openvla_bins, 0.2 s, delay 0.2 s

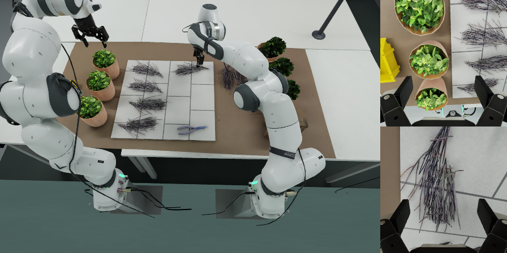R 37 -393 1267, -15 48 87, 18 87 -45, 86. L -450 -385 1012, 1 50 86, 100 8 -5, 87. Camera 1036, 0 -45 -89

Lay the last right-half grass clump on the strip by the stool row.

128 130 132 127 129 130 251 128 128 128 128 128 128 254
